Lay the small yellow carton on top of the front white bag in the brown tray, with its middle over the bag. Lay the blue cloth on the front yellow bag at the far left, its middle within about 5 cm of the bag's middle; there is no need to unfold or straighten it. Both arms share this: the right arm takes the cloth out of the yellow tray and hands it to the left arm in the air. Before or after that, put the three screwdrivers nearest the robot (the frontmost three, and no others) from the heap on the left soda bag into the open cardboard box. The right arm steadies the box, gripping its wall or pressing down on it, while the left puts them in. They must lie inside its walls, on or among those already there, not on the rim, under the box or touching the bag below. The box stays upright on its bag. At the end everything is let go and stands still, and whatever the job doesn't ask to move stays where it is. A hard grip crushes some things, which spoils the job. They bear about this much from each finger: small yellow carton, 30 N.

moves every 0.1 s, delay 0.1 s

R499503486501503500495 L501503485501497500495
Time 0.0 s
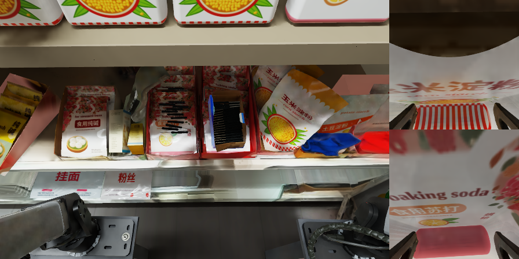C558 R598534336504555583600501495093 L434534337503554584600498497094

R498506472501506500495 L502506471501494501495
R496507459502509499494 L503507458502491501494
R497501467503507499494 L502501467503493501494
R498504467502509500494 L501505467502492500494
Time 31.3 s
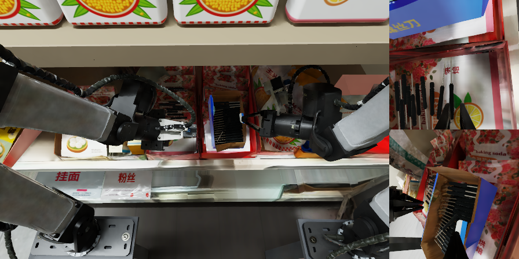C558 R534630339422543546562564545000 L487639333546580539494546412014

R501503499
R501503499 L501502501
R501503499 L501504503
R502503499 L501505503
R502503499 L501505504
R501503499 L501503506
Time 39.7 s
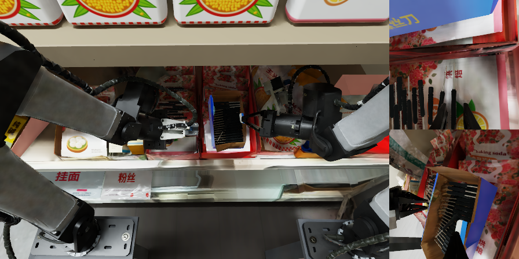C558 R534630339422543546562564545000 L488642335546580539496546411021

R502503500 L499504498499500501494
R501503499 L499503500500500500494
R501503499 L499503500500500500494
R501503499 L499503501500500500495
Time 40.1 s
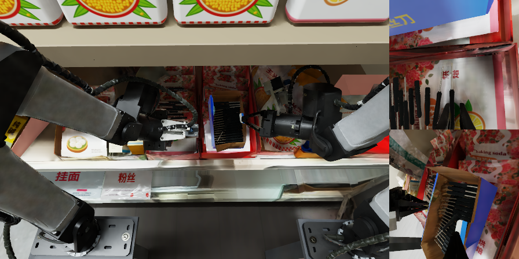C558 R534630339422543546562564545000 L488642334546580538496544410012

R501503499 L499502501500499500495
R501503499 L499502501501499501495
R501503499 L498502502501499501495
R501503499 L498502502
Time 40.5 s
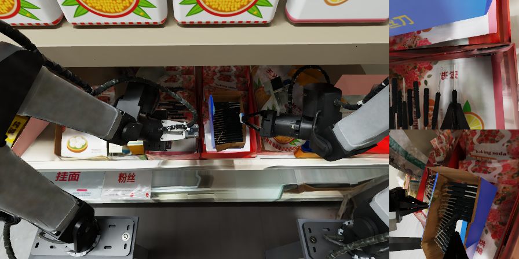C558 R534630339422543546562564545000 L488642334546580537496544410005

R501503499 L498502502
R502503499 L499502502501499501507
R502503500 L499499501
R501503499 L498497499
R501503499 L498497499
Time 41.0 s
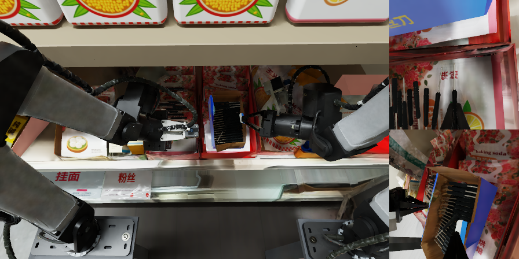C558 R534630339422543546562564545000 L488642334546581537496544410005

R501503499 L498497500
R501503499 L498497500
R501503499 L498497500
R501503499 L498497500
R501503499 L498497500
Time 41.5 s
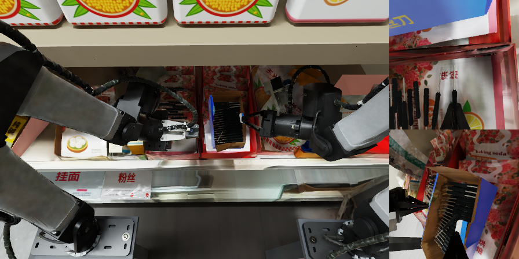C558 R534630339422543546562564545000 L488642334546581538496544410005

R501503499 L498497500
R501503499 L500498499
R501503499
R501503499 L501500498
